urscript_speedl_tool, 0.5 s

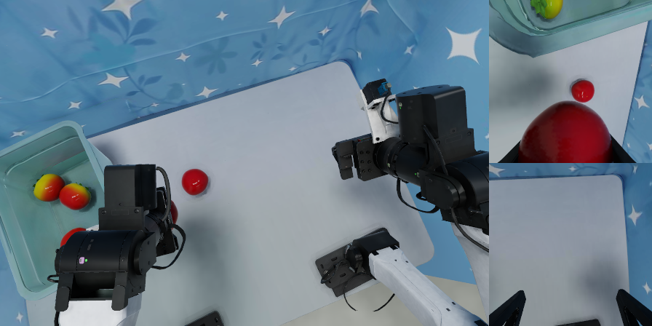R 215 510 174, -14 87 47, 96 0 28, 94. L -164 552 46, -10 96 26, -22 -28 94, 65. Camera 754, 0 96 26, 100 0 0

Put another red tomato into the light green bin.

speedl(in_tool([0.000, 0.000, 0.000, 0.00, 0.00, 0.00]), a=5) # right
rq_move(1) # right
speedl(in_tool([0.240, 0.128, 0.005, -0.05, 0.04, -0.34]), a=5) # left
rq_move(191) # left
